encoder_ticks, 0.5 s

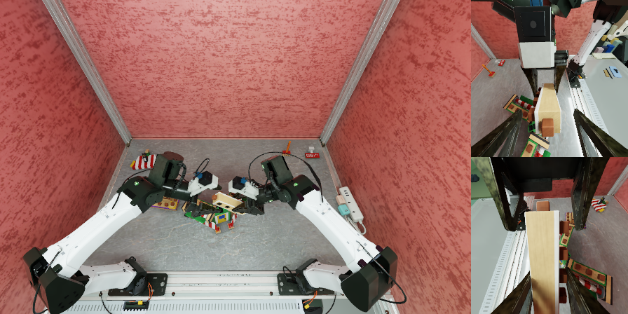R joints 30 72 69 -50 -46 -43, 199 -47 253, -1 83 -56, 100 0 -2, 43. L joints -36 72 70 -38 48 32, 193 12 296, -2 -90 -43, -100 2 0, 77. Camera -122 -36 893, 63 -1 -77, -1 -100 1
2390,2873,2832,1479,1523,1560,43,1641,2870,2845,1615,2595,2416,77

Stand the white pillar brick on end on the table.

2391,2871,2831,1479,1525,1561,29,1640,2882,2846,1621,2586,2414,77
